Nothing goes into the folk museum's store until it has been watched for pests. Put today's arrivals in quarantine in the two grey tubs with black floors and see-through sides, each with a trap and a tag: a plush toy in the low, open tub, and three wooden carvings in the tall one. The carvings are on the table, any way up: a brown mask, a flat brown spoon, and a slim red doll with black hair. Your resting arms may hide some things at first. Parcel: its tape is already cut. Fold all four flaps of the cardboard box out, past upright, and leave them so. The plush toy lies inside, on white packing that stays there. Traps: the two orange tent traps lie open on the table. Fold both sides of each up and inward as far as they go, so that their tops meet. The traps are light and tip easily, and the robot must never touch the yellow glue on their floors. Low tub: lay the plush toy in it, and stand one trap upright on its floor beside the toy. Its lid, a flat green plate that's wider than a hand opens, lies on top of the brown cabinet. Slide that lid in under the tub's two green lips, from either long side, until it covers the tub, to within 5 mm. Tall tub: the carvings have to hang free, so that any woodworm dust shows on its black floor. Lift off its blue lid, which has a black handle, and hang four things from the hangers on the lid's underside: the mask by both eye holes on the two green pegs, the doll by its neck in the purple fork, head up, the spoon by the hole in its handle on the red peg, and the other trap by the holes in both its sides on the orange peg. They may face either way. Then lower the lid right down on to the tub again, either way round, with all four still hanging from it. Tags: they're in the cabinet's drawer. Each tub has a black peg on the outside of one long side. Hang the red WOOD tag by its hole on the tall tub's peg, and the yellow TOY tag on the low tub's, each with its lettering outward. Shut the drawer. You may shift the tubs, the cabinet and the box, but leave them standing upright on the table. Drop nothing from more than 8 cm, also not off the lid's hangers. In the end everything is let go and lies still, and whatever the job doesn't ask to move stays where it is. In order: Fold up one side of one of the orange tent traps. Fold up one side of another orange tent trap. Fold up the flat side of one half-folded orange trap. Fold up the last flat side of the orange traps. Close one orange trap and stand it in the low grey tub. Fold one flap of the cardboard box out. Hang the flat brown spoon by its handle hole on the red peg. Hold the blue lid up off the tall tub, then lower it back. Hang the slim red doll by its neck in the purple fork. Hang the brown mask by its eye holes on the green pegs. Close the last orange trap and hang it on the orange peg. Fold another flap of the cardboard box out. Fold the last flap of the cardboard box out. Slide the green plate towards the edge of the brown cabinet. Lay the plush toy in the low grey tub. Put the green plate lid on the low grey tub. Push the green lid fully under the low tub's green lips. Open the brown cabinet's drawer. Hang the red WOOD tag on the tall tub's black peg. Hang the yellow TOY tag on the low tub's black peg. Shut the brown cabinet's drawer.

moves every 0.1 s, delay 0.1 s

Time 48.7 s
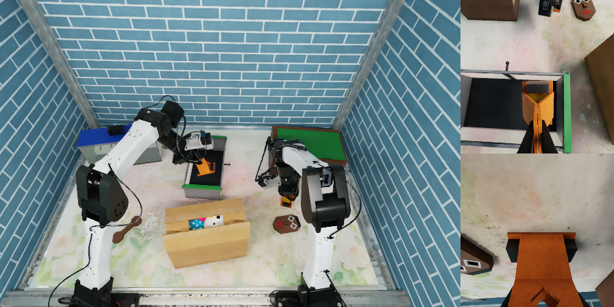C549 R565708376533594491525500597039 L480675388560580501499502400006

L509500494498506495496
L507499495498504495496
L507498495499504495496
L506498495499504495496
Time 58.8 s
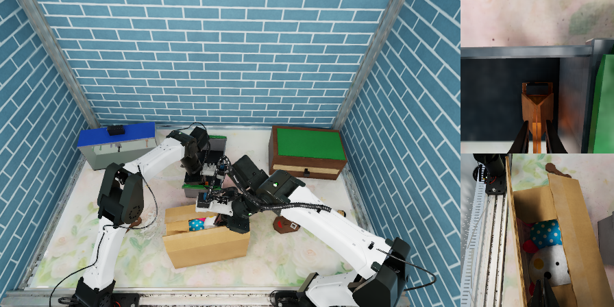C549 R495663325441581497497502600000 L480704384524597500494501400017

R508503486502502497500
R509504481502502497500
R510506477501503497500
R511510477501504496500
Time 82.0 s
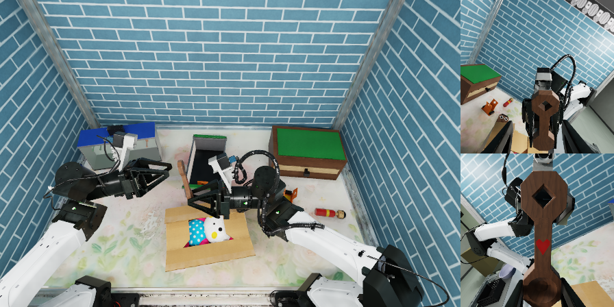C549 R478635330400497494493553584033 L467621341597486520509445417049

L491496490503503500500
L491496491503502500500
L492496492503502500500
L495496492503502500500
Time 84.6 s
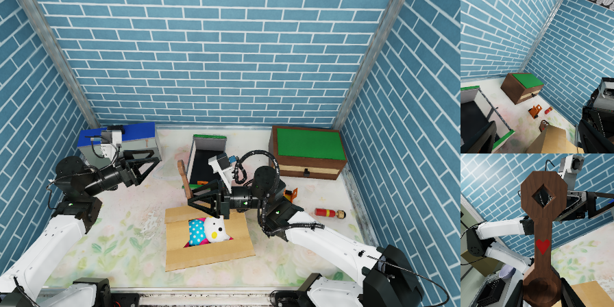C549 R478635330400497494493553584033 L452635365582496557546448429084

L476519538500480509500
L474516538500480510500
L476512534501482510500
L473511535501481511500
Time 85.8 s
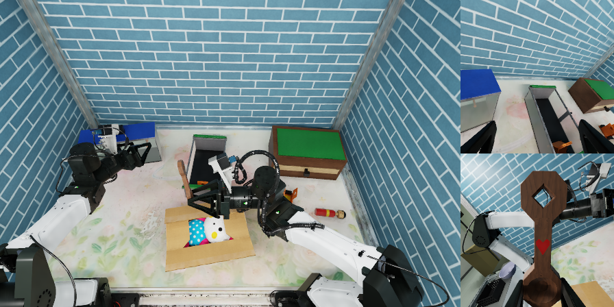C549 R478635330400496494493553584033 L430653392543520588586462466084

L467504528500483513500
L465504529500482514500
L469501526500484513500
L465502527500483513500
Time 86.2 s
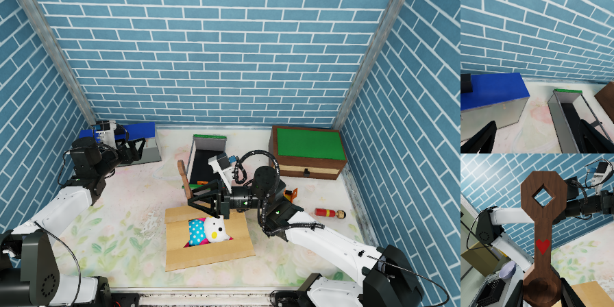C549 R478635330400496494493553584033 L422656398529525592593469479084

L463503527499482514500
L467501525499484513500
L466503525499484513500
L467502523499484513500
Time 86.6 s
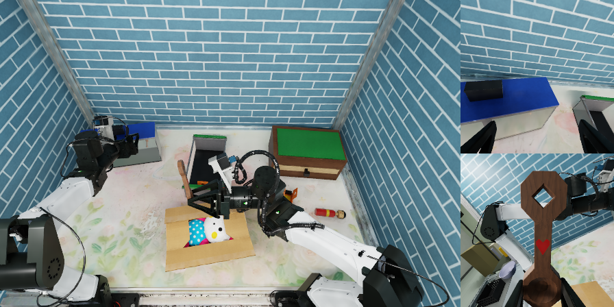C549 R478635330400496494493553584033 L413659406511531595598481495084

L466502523499484512500
L474500516499488510500
L477498513500490509500
L480498512500491508500
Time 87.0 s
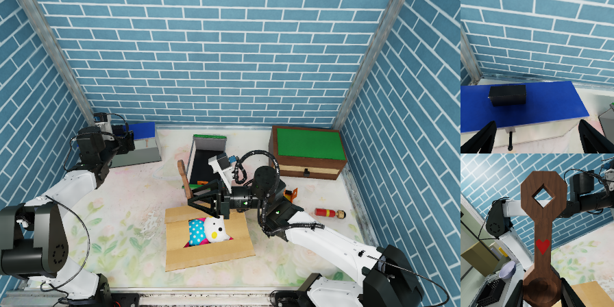C549 R478635330400496494493553584033 L406662411498533594599489506084

L481498513500491507500
L483498513500492507500
L485497511500493506500
L486496510500494506500
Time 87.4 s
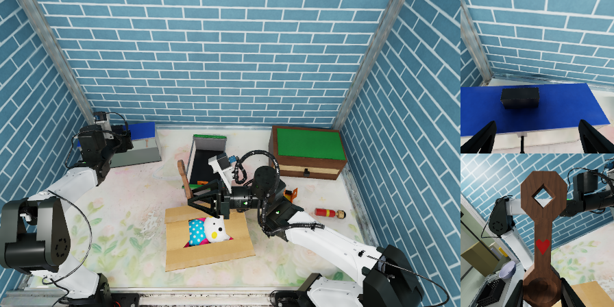C549 R478635330400496494493553584033 L402664413490535593599494513084

L486496509500494505500
L486497509500494505500
L487498509500494505500
L490497508500496504500
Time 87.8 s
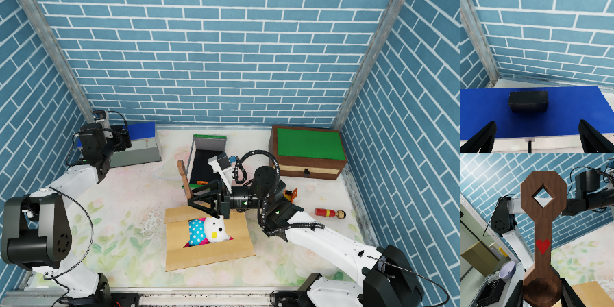C549 R478635330400496494493553584033 L399665415485535592598497518084

L492496506501497504500
L494494505501498503500
L495493505501498503500
L496493505501498502500
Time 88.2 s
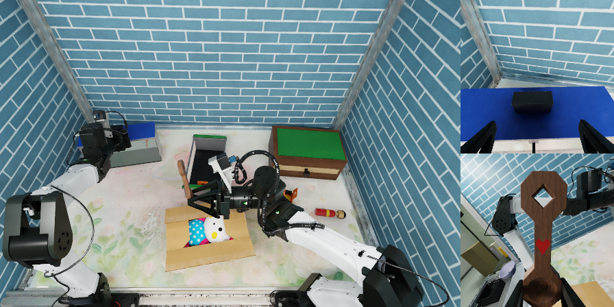C549 R478635330400496494493553584033 L398665415483536592598499518084

L496493505501498502500
L497495504
L498499502
hold
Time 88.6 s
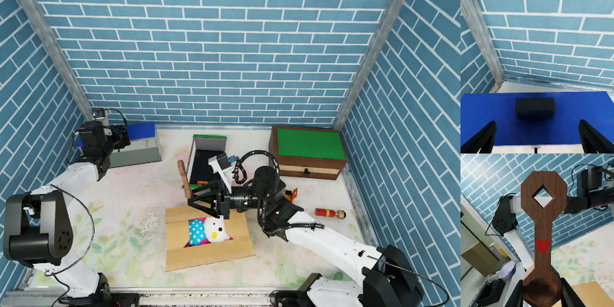C549 R478635330400496494493553584033 L397663416481534592598500520084

hold
hold
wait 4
L498507508
L496513514
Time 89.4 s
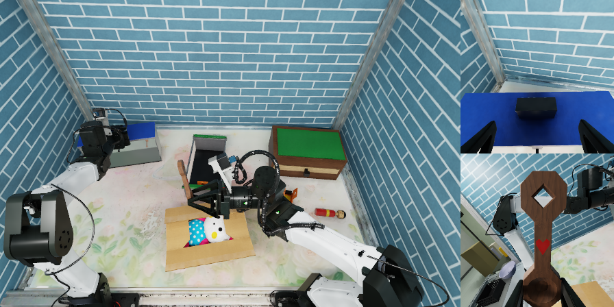C549 R478635330400496494493553584033 L397664417481535592598500520084

L495515515
L496512515
L497504514503500500500
L499497515505501500500
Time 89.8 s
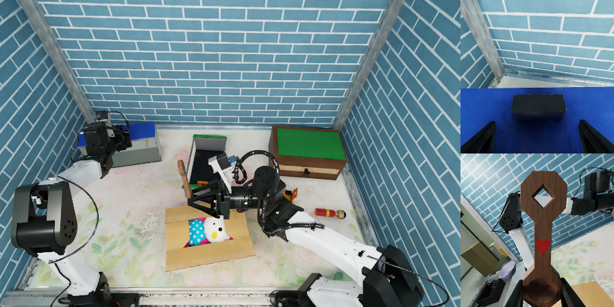C549 R478635330400496494493553584033 L396671421480539590598501521084

L499494511505501500500
L499496509504501500500
L500497508504501500500
L500498510504501500500
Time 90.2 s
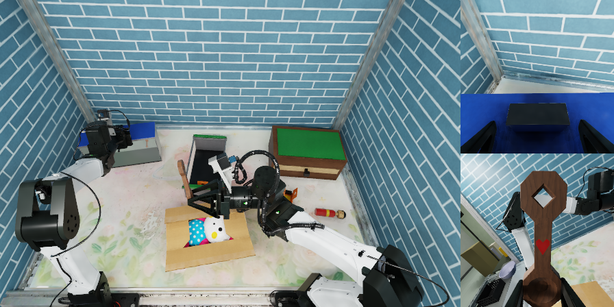C549 R478635330400496494493553584033 L395672423480537591598501521084

L500500510504501500500
L500499510503501500500
L500497508503501500500
L500495506503501500500
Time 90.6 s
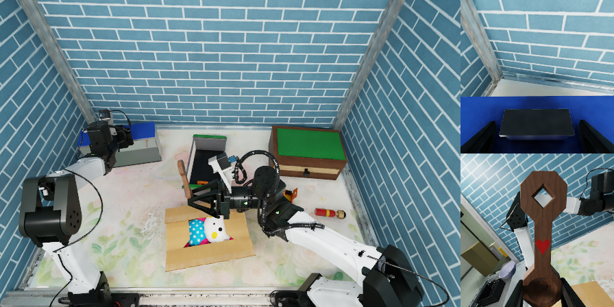C549 R478635330400496494493553584033 L395674425480537591598501521084

L500494503503501500500
L500496502503501500500
L500496502503501500500
L500496502503501500500
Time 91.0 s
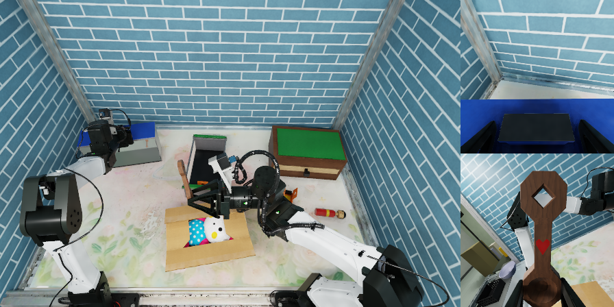C549 R478635330400496494493553584033 L395673426480537591598501521084

L501497502
hold
hold
L501502500
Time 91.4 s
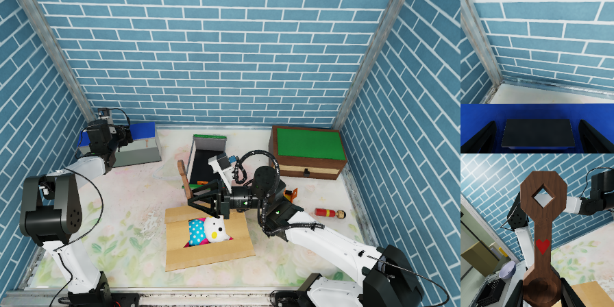C549 R478635330400496494493553584033 L394672427479534592598501522084

L501503499
L501503499
L500503499
L500503499
L500503499
L500503499
L500503499
L500503499
L500503499
L500503499
L500503499
L500503499
hold
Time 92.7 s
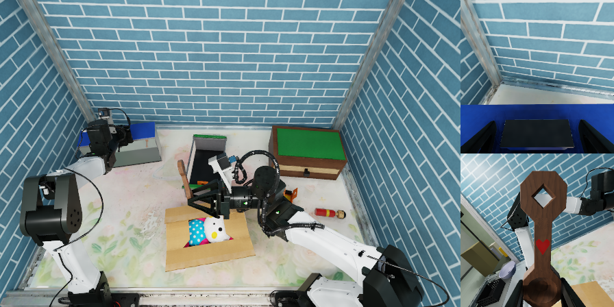C549 R478635330400496494493553584033 L395672427480534592598500521084

hold
hold
hold
L500500500500500500460
L500500500500500500460
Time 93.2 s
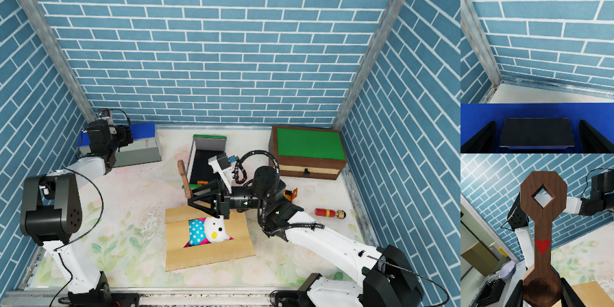C549 R478635330400496494493553584033 L395672427480534592598500521065

L500500500500500500460
L500500500500501500460
L500500500500501500460
L500500500500501500460
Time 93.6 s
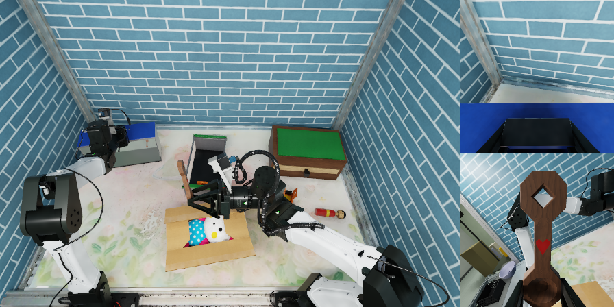C549 R478635330400496494493553584033 L395672427480534592598500521056

hold
hold
hold
R494497509502507500490 L500486500
R487493518504514501490 L501472500
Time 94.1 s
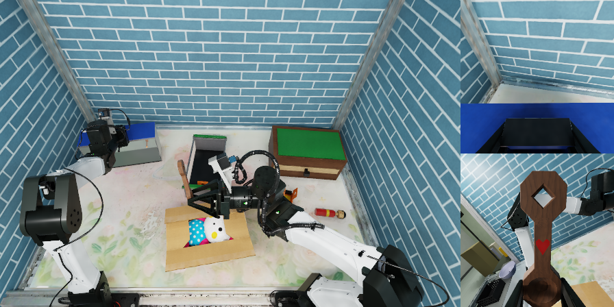C549 R478635330400496494493553584033 L394672427480534592598500521056

R481490526506521501490 L501458500
R478490533507525501490 L501445499
R478495538507528499490 L501433498
R478498541506529499490 L501421497506499501490
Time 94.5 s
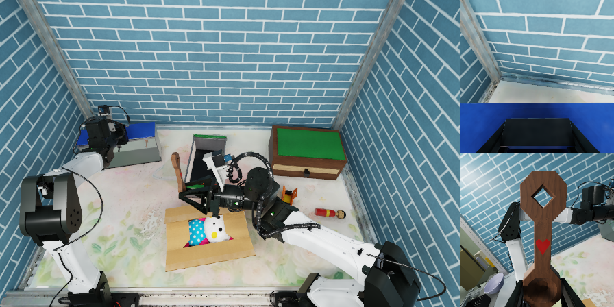C549 R471631335401494512507547588033 L395670427481542589598501520056

R486500533504523499490 L501426497508499501490
R489499529505521499490 L508424491509498501490
R491497526506520499490 L514427486508496501490
R489494524507519500490 L517428484508495500490
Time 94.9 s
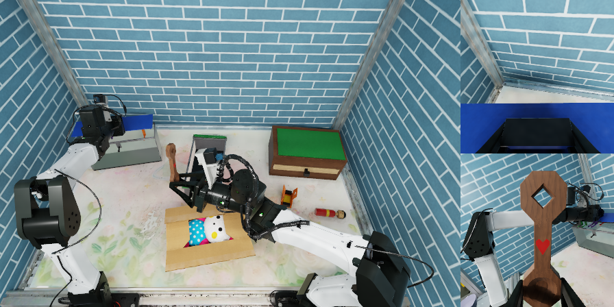C549 R466631342405494531526542587033 L395660427481543588598502520056

R490494523507519500490 L522423480509494500490
R495495518505514500490 L514432482510494500490
R496493517506514500490 L513433478509492500490
R495491517507515500490 L516434475509491499490
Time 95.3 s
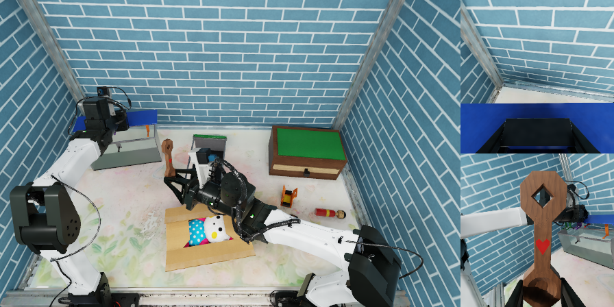C549 R464632346410495543538538584033 L402651423480543588598503521056

R494492514506512501490 L512440479509491499490
R494495514506513500490 L515435476510491499490
R496495515507515499490 L514432473510490499490
R495493515508516499490 L517429469509489499490
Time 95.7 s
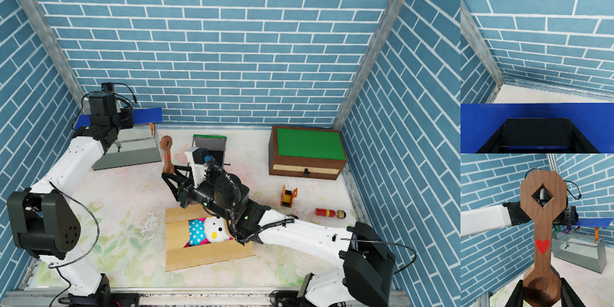C549 R462632349416494553549532581033 L409644420476544587597504525056

R497493513506512500490 L512436473510491498490
R499493511505509501490 L502446478510492498490
R499495511505510501490 L501449475509491498490
R496496511506513500490 L508447471508491499490
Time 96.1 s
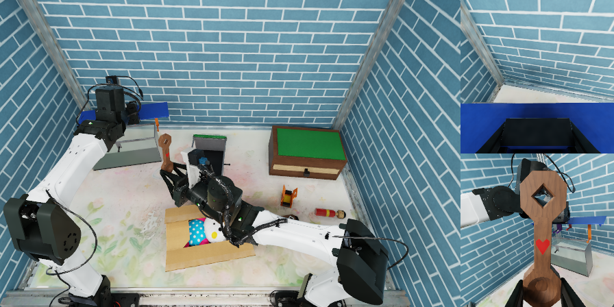C549 R461631351421493560557528578033 L415637416474543587596504527056

R494498512506515499490 L516438466509491498490
R496497511505512499490 L514441470510493498490
R498497512505513500490 L510441467509493498490
R498497513506515500490 L508443463508492498490
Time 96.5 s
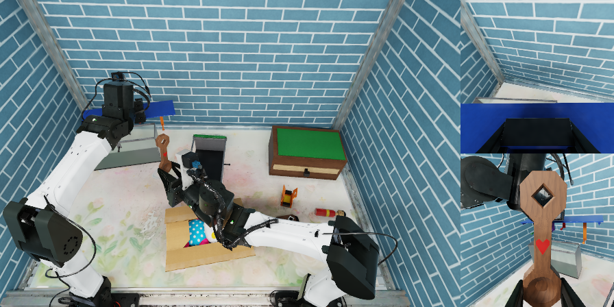C549 R460633353428492569566522571033 L423630411473543586596504528056

R495498512506517500490 L511442459508492498490
R496499510505513500490 L508450465508493498490
R498499510505513500490 L507453463507494498490
R499497511505515500490 L505454461506494498490
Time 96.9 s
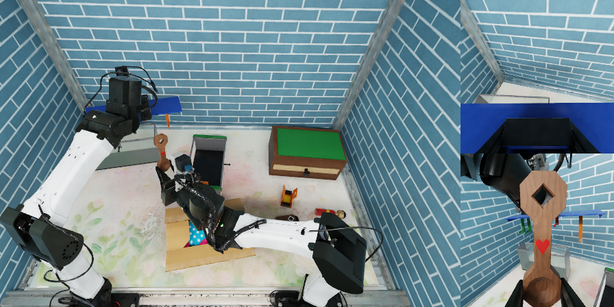C549 R458634356438491578576517563033 L430622404473543586596504528056

R495497511506516500490 L509450457507494498490
R496499508504513500490 L506455464507495497490
R498499508504513499490 L506460463506496498490
R500497509505515499490 L505463461505496498490
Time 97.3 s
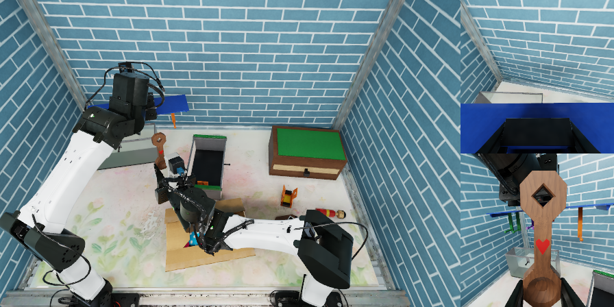C549 R457634357446488584582514555033 L437615397474542587596503527056

R497495509506516499490 L509461457505497498490
R497497509505517497490 L515461455505499498490
R499499508504516496490 L511466458504499498490
R501497507504514496490 L505475465503498499490
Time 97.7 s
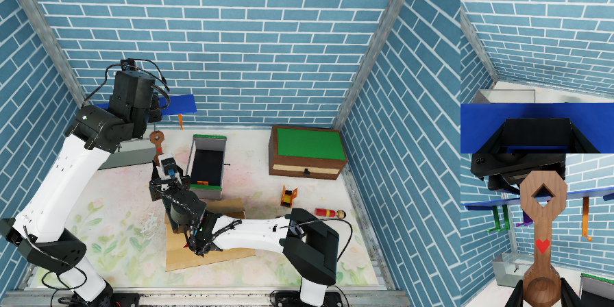C549 R455633360460484590591508542033 L446605386481540590598500521056

R502498506503512496490 L501483472501497500490
R501500505502509497490 L499488479501496501490
R499502509502508497490 L494489485502495501490
R497503511501507497490 L491490489502494501490
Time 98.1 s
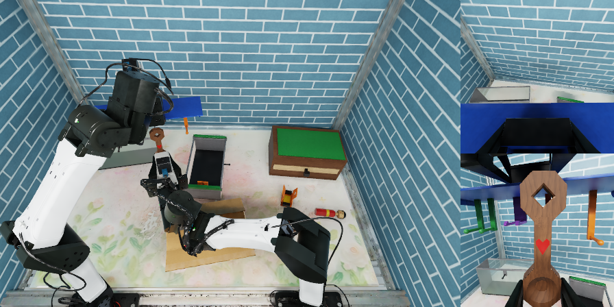C549 R456631361468482593594505533033 L450602380483541590598500518056

R496504513501506496490 L488489491503494500490
R497504514501506496490 L489488492504494500490
R497505514501506496490 L489488492504494499490
R497505515500505497490 L489488493505494499490
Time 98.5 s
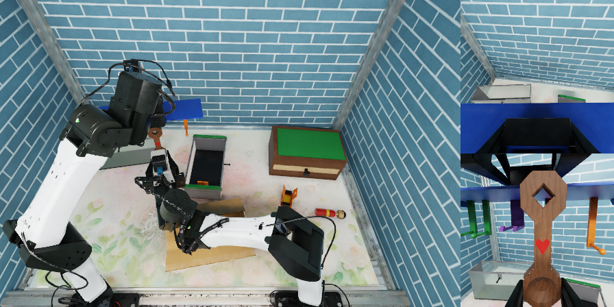C549 R455630363472481594596503529033 L450603380482542589598502519056

R497506515500505497490 L490488493504495499490
R498506513500504497490 L492490495504497499490
R497508510500503497490 L494491495503498499490
R497509507499502497490 L496494497
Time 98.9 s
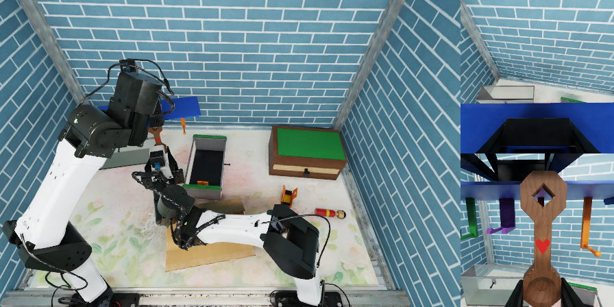C549 R455629365476481595597501524033 L448601379478540589597502523056

R497508506 L498495497
R497507505 L499496498
R497508505 L500497499
R497508505
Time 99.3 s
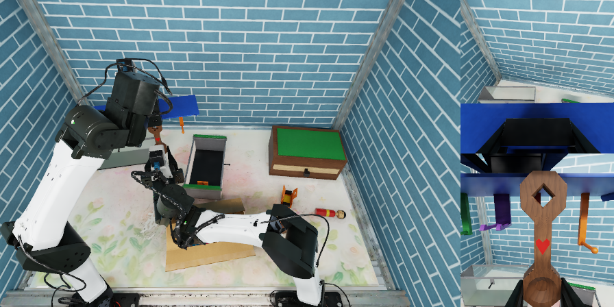C549 R455629366477481595597501524033 L447600378478539589597501524056

R498507504
R499504502
hold
hold
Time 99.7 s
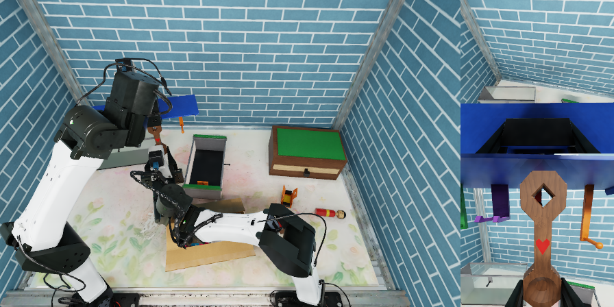C549 R455631367477482596597500523033 L447600378478539589597501524056

hold
hold
hold
hold
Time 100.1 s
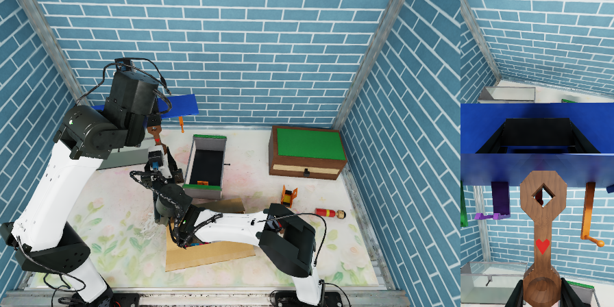C549 R455631367477482596597499523033 L447600378478539590597500524056

hold
R498500503501499501490
R497500506
R496500506501498501490
R495501506501497501490
R494502506501496501490
R493502505501496501490
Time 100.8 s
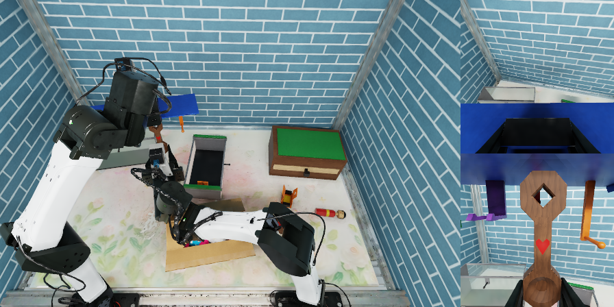C549 R455631369478482596598499522033 L447600378478539590597500524056

R493502505500496501490
R493502504500497501490
R493501504500497501490
R493502502500497501490
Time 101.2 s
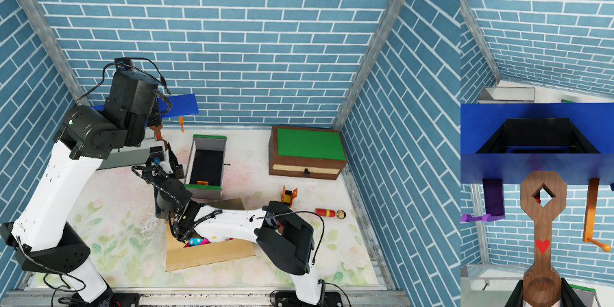C549 R455631371478482596597500522033 L447600378478538590597500524056

R494503501500497500490
R494504501500497500490
R495503501
R495503501
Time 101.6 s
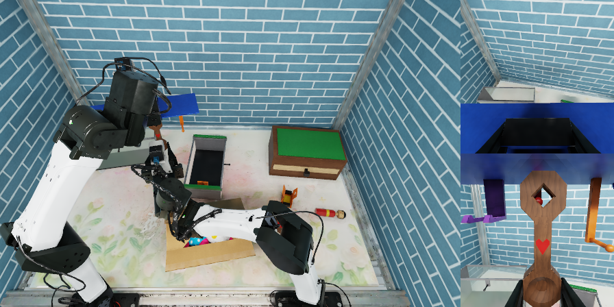C549 R454631371477482596597500523033 L447599378478538590597500524056

R496502500
R497501500
hold
hold
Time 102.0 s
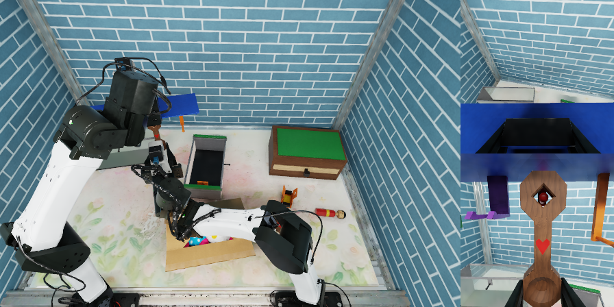C549 R453632371475482595597500525033 L447599378479538590597500523056

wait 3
R500500503
R500500505
R499500508
R499500509
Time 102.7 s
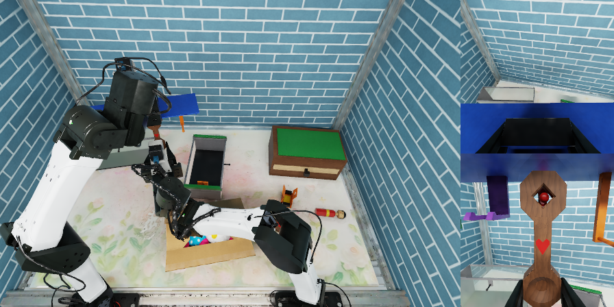C549 R453632372475481595597501525033 L447599378479538590597500523056

R499500506
R499500505
R498500506
R498500505
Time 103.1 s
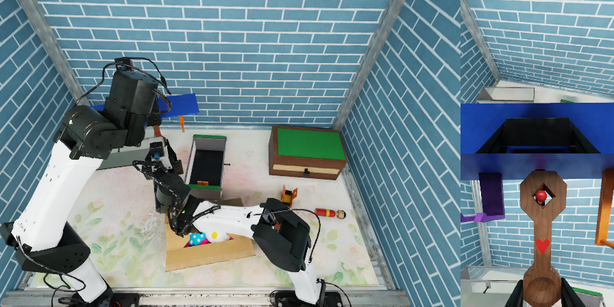C549 R453632375476481595597501525033 L447600378479539590597500523056

R499502505
R499503504
R499502503
R499501502
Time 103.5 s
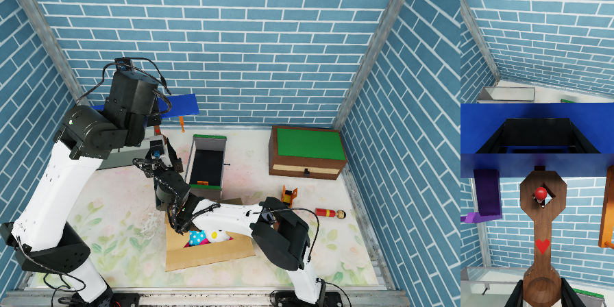C549 R452633377476482595597501525033 L447600378478539590597500523056

hold
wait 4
R500500500500500500515
R500500500500500500515
R500500500500500500513
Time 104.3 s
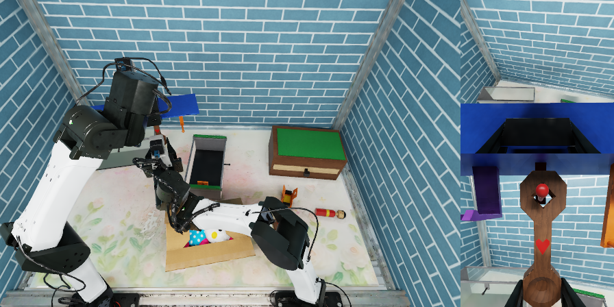C549 R452632377475482595597500525040 L447600378478539590597500523056

hold
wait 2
R501501491
R503503483
R510507472499501501500
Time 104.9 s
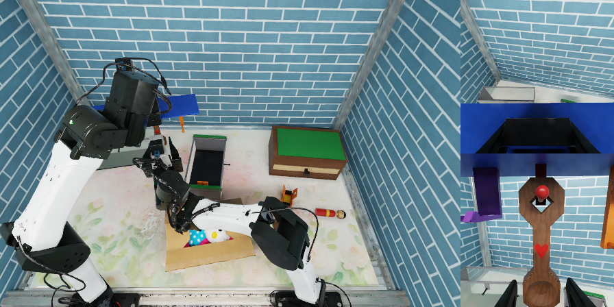C549 R452633377475482595597500525047 L447600378478539590597500523056

R517511461497501501500
R521502461498502503500
R535495473493506510500
R546496486488510514500
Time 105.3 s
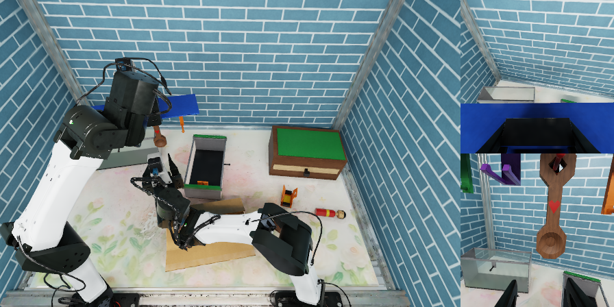C549 R453640366472487595596498528047 L447600378478539590597500523056

R544500494488510513500
R545508500487512510500
R546517505486514508500
R545522506485514505500
